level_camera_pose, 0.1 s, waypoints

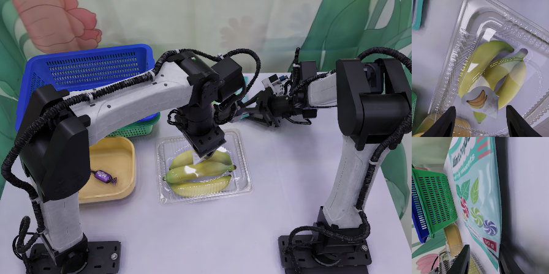R 112 740 511, -84 50 19, 48 87 -13, 32. L -12 651 354, 4 100 0, 56 -2 -83, 60. Camera 768, 0 87 50, 100 0 0
R528685378416550519548587487032 L497663339504600500556498417060

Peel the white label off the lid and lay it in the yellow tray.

R528685378417552519550585487032 L497663339504600500556497417060
